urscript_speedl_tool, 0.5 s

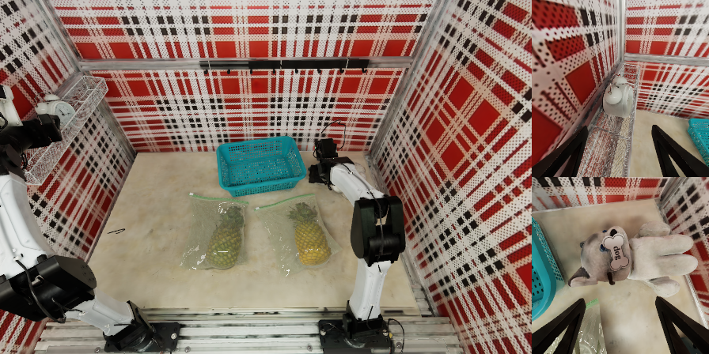R 244 739 609, 27 81 52, 95 -15 -27, 94. L -583 400 511, -24 27 93, 97 0 25, 86. Camera 869, 0 77 64, 100 0 0

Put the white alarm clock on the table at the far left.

speedl(in_tool([-0.002, 0.001, 0.001, 0.00, 0.00, 0.00]), a=5) # right
rq_move(1) # right
speedl(in_tool([0.000, 0.000, 0.000, 0.00, 0.00, 0.00]), a=5) # left
rq_move(24) # left
